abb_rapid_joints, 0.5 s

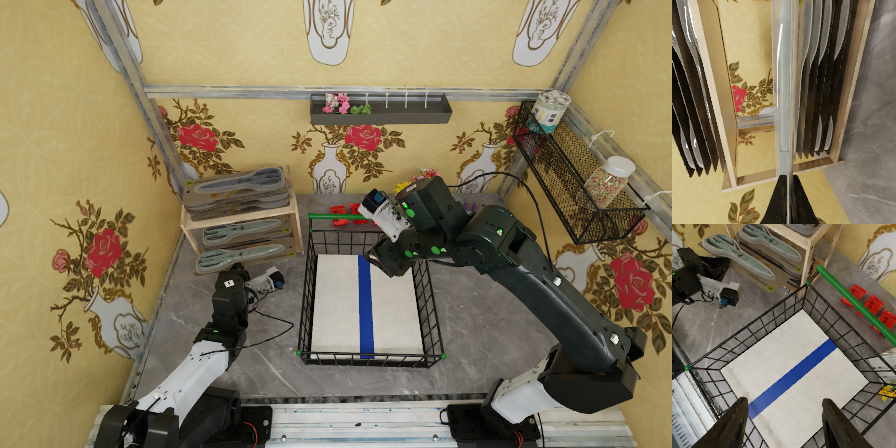R joints 49 88 112 -72 0 0, 248 -28 355, 44 50 -74, 75 -66 0, 53. L joints -10 58 18 22 -20 83, 331 310 158, 94 20 -29, -28 -7 -96, 3. Camera -127 57 884, 64 0 -77, -1 -100 0
T_ROB_R: MoveAbsJ [49.1,87.7,112.2,-72.1,-0.2,-0.4], vmax, fine, tool0;
T_ROB_R: g_MoveTo 53.1;
T_ROB_L: MoveAbsJ [-9.5,57.6,17.6,22.3,-19.9,82.8], vmax, fine, tool0;
T_ROB_L: g_MoveTo 2.9;

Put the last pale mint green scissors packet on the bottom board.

T_ROB_R: g_MoveTo 54.1;
T_ROB_L: MoveAbsJ [-5.6,69.1,22.9,29.7,-15.4,84.4], vmax, fine, tool0;
T_ROB_L: g_MoveTo 0.0;
